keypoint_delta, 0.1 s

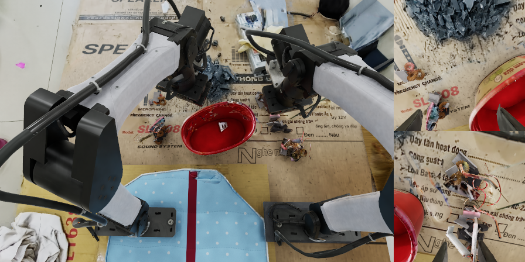R 175 610 292, -3 99 16, 98 0 21, 28. L -57 584 320, 1 99 14, 92 5 -39, 74. Camera 716, -5 94 35, 100 5 0

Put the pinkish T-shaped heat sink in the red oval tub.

R426469482535497528481497508 L447492522483500442538504525
